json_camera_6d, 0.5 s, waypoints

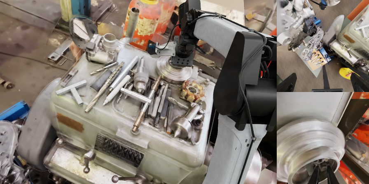R 148 -116 720, 2 24 97, 11 -97 23, 17. L -368 22 220, -27 13 95, 95 -15 29, 94. Camera 558, 18 -57 -80
{"right": {"position": [0.148, -0.116, 0.720], "rotation": [-0.993, -0.104, 0.049, 0.112, -0.966, 0.232], "gripper": 0.017}, "left": {"position": [-0.368, 0.022, 0.220], "rotation": [-0.184, -0.980, 0.081, 0.945, -0.154, 0.288], "gripper": 0.094}}

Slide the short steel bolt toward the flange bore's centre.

{"right": {"position": [0.148, -0.113, 0.720], "rotation": [-0.994, -0.095, 0.053, 0.105, -0.962, 0.252], "gripper": 0.016}, "left": {"position": [-0.368, 0.022, 0.220], "rotation": [-0.184, -0.980, 0.081, 0.945, -0.154, 0.288], "gripper": 0.095}}
